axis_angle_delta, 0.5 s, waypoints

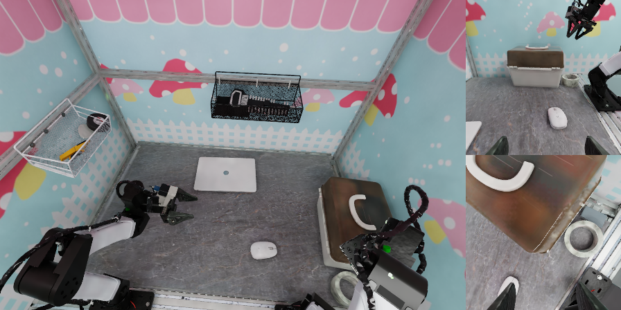R 125 -393 283, 41 -30 -86, -82 -53 -20, 55. L 255 93 231, 0 -100 0, -100 0 1, 64. Camera -74 -62 874, 67 4 -74, 8 -100 1

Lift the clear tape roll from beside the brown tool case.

right position: -6.2 -2.1 -6.9; rotation: 0.26 0.21 -0.94 27.6; gripper: 5.5
left position: 0.0 0.0 0.0; gripper: 6.5
